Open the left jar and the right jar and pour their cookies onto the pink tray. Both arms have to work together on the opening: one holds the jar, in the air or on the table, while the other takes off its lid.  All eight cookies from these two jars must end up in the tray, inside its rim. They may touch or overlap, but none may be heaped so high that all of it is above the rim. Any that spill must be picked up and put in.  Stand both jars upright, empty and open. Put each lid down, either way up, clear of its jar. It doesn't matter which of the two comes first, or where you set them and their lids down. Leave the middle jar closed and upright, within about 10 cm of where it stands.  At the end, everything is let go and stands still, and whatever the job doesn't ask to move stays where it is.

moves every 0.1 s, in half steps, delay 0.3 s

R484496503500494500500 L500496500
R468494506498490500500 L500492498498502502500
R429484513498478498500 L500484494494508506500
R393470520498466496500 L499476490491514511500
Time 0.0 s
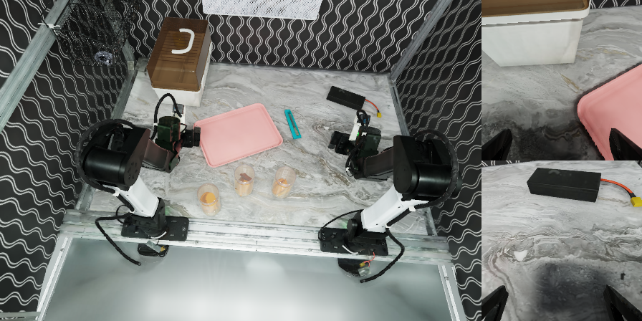C561 R603703394509555583598511482094 L456699401508551586599505488094

R367448524500456496500 L501470482483526517500
R361432524504454496500 L502472474474536524500
R358428508502454496500 L508480449464552529500
R353434495498452494500 L517490425454566531500
R356436478496452494500 L526494394450580530500
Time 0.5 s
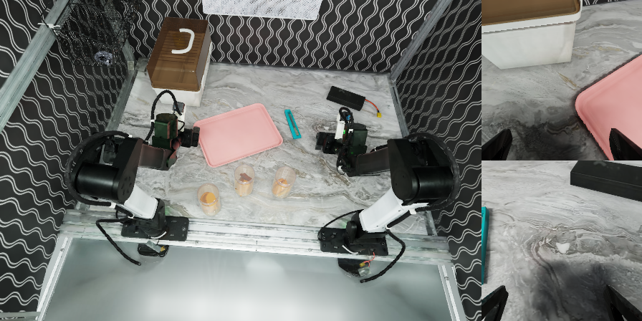C561 R586702395494559580600509500094 L456695399511555583598509481094

R359434470496452494500 L537492373448590524500
R364434456496452494500 L549480352453598513500
R366432448496452494500 L559468339456602503500
R369430435498452494500 L566452329463602491500
R372430427498452494500 L570440325467600482500
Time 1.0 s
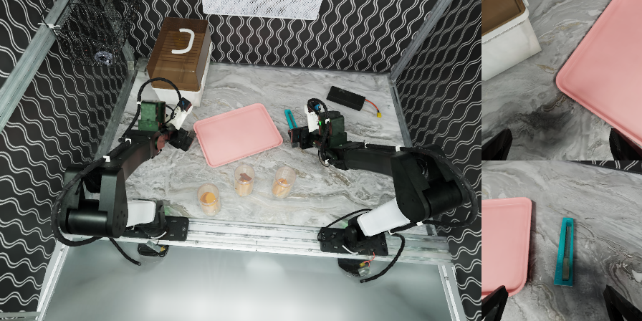C561 R557691393470561574594507532094 L459687389529573562580518442094

R380430416500452494500 L571430324474594472500
R383430410500452494500 L571422324479588463500
R392434400500452494500 L570420327485582453500
R398436393500452496500 L568416331490576447500
R407442382500452496500 L563430345492566444500
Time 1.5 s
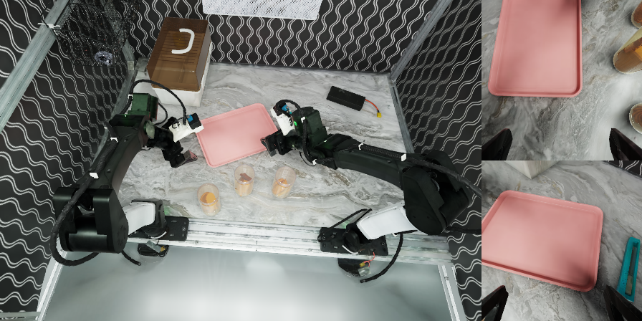C561 R532682381453564561581505558094 L468678366554580528539506408094

R413444376502450496500 L556440358496556444500
R422452367502450496500 L546472382494542450500
R430456363502450498500 L537500401493532458500
R444466362502450498500 L525512432492520469500
R454472361504450500500 L519512455494512474500
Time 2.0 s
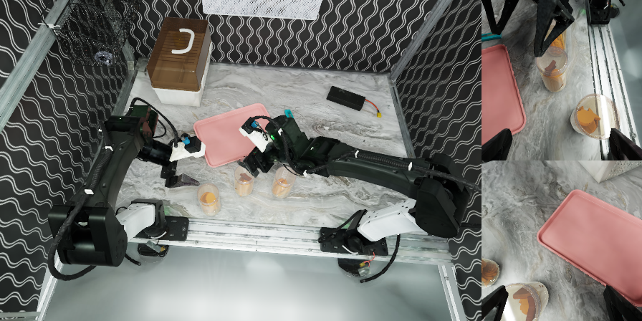C561 R509674356438568539555503583094 L479668339578562495493501400094

R466476388504460502500 L514500475495506480500
R476476412504468504500 L511492483497504484500
R486478451502482506500 L509486487495502488500
R494476472502490506500 L507486485493500488500
R497476486502494506500 L507486483491500491500
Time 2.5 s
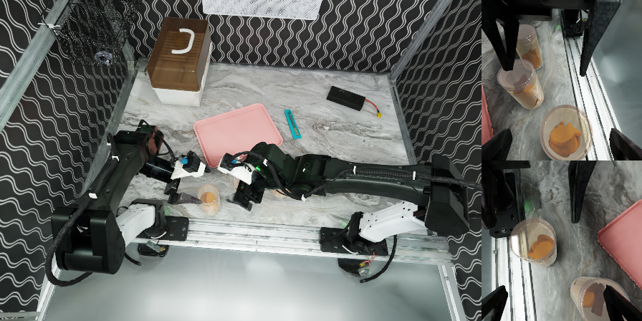C561 R499673330432571518526501596094 L482673330584552485481501402094

R499476490502494506500 L507486483491500491500
R499476490502496506500 L507486483489500491500
R499476492502496506500 L507486483489500491500
R497476492500496506500 L507486483489500491500
R497476492500496506500 L507486483489500491500
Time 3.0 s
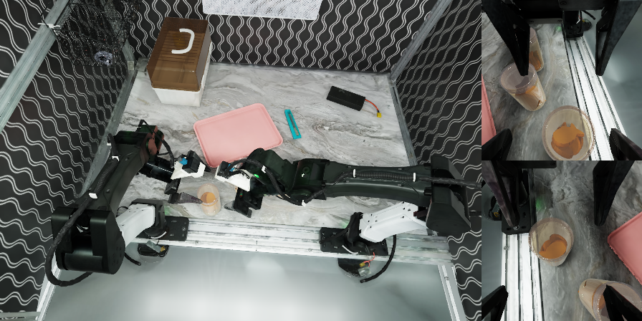C561 R498674326432572515522501598094 L482673330584552485480504402094

R497476492500496506500 L507486483489500491500
R497476492502496506500 L507486483489500491500
R497476492503496508500 L505488484489500493500
R495476492502496506500 L503492486492500495500
R496480494502496506500 L501496490494500498500
R496482494500496506500 L502498494
R496482494500496506500 L500498494
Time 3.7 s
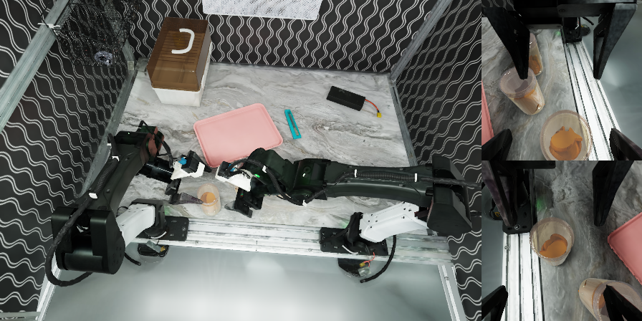C561 R498673326432571514522501598094 L483671329586549484480503402094

R496482494500498506500 L500498496
R496482496 L500498496
R496482496 L500498496
R496482496 L500498496
R496482496 L500498496
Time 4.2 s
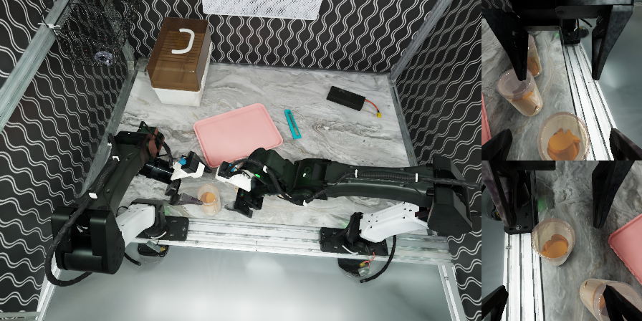C561 R498673325431571514521501598094 L483671328586548483480502402094

R496482496 L500498496
R496486496
R496490498
R496492498
R496494500
R496494500
R496494500
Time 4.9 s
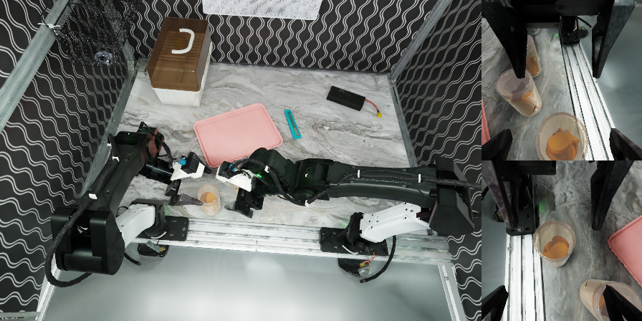C561 R498672325430570514521501598094 L483671328586548483480501402094

R496494498 L500512500
R496494500 L500526500500498498500
R484498501 L502554500500498494500
R472502502 L504574504501498488500
R448514506 L509582507505498486500
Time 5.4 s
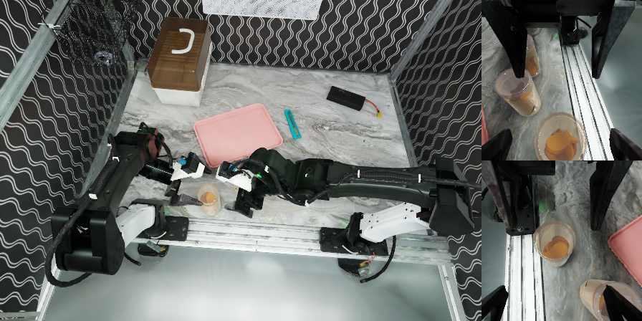C561 R498672325430570514521501598094 L483672327586548482480499402094

R432526509 L509576517511498483500
R439526510 L508554524517498485500
R447524512 L506542526519500487500
R453514513 L504534524521500488500
R453512515 L503532520519500491500
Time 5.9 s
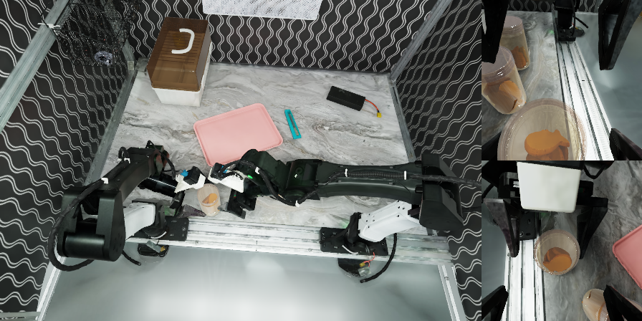C561 R493674325430571512519501598094 L484686324589540479481492402094

R459514513 L503526518518500493500
R465514513 L501520516516500493500
R469514510 L501514514514500495500
R471514510 L501512510512500495500
R473516510 L501510510512500497500
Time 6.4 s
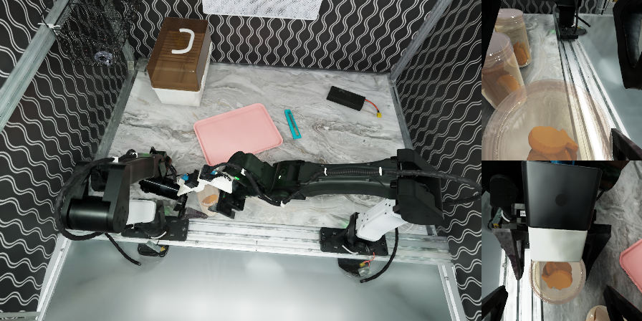C561 R486678326430570512518501598094 L485692325591536480481494402094

R476514508 L501510508510500497500
R478512508 L499508508510500497500
R480510507 L498506506508500499500
R482508507 L498504504506500500500
R484508507 L498504506508498499500
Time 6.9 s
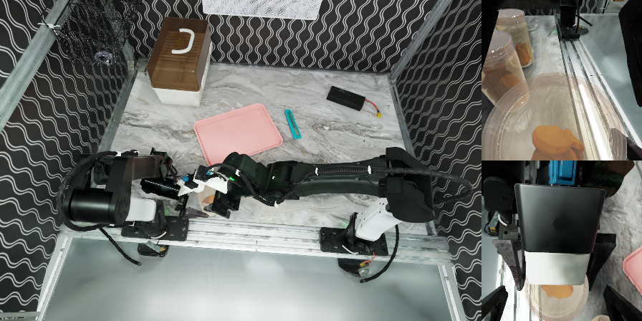C561 R483680326429570512518501598094 L485694326592535481481497402094

R486510507 L498504506506498500500
R488508507 L498504506506498500500
R488510507 L498502506506500500500
R488510507 L498502506
R488510507 L498502506
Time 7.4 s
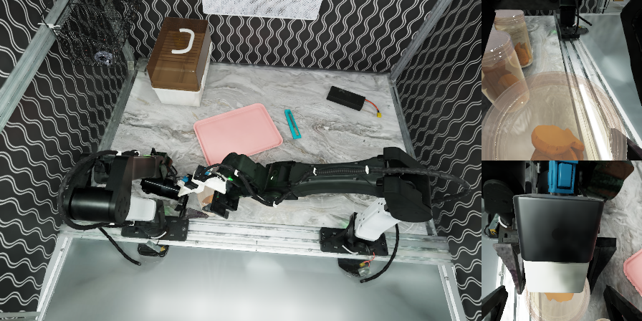C561 R482680327429569512518501598094 L485694326592535481480498402094

R488510507 L498502506
R488510507 L498502506
R492508507 L498502506
R496504504 L498502504
L500502504
L500502504
hold
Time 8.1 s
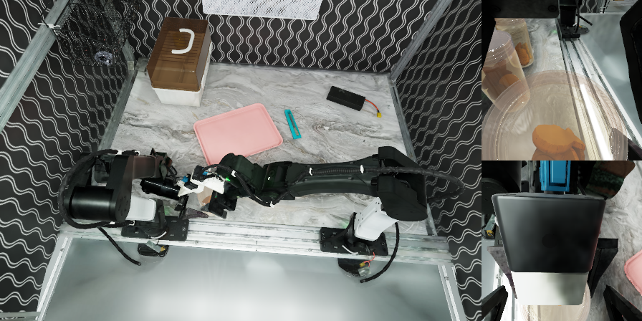C561 R481681327430570513519501598094 L485694326592535481481499402094

hold
hold
R498500500500500500460 L500500502500498500460
R500500500500500500460 L500500502500500500460
R500500500500500500477 L500500500500500500473
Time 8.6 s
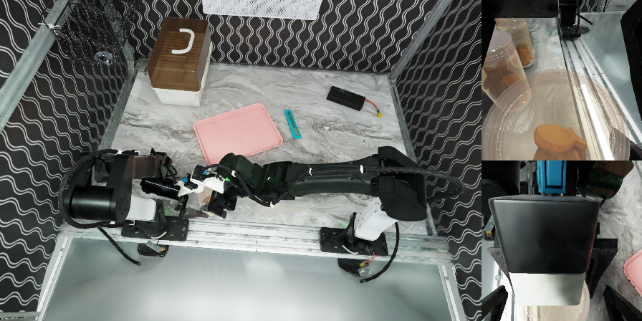C561 R481681327429570513520501598094 L485694327592535482481500402094

R500502502502500498488 L500500498498500500484
R500502502502500498488 L500500500498500500484
R500502502502500498488 L500500498498500500484
hold
hold
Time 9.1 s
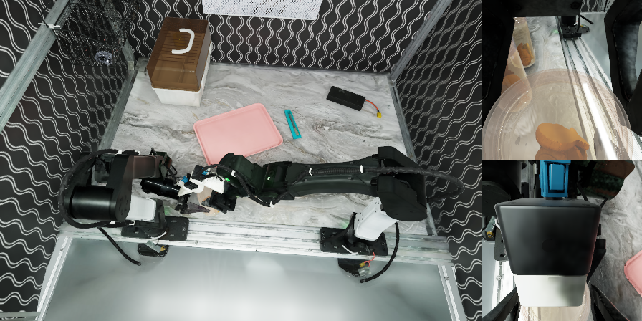C561 R481681327429569513520501598064 L485694327592535482481501402064

hold
hold
R500498502
R500494502
R504480502
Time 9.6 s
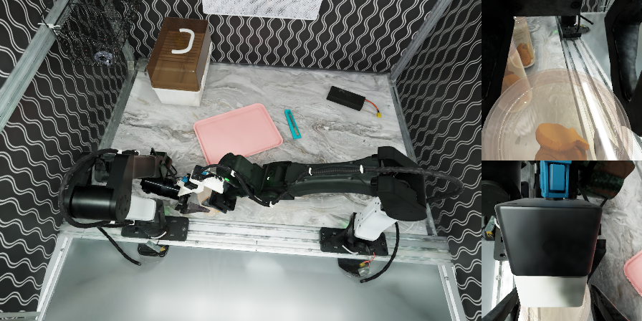C561 R481681327430570513520501598064 L485694327592535482481501402064

R508468499
R526448496
R546432493
R572422503500504504490 L497494510496496504490
R595422515500506502490 L497484520492490505490
R598458553498514498490 L494466557476474502490
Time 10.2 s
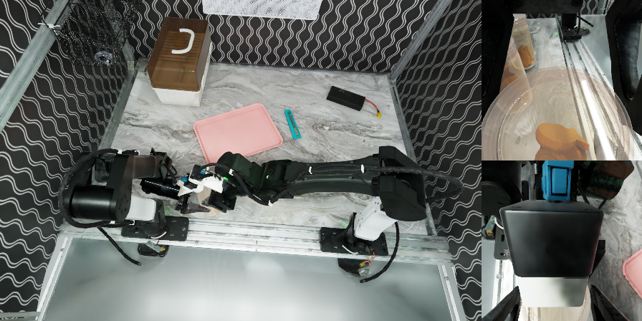C561 R481679327431571513519500598064 L485694327592534482481500402064

R599498589495520492490 L492454589462462501490
R600532607493524488490 L487450619442450498490
R602546609493522486490 L486450633427446493490
R607542598493520490490 L490454637417446486490
R609534594494518494490 L494456639414448480490
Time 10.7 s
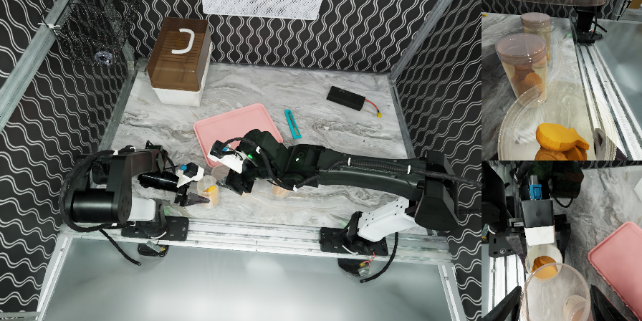C561 R494666339430567523530499595064 L484690336593535491494489401064

R614534582494516496490 L506462634410456476490
R618532574496514498490 L516466631408464473490
R623536559496512500490 L536476616406478473490
R624538551496510504490 L557480600408490473490
R623546535498506506490 L582488574408504477490
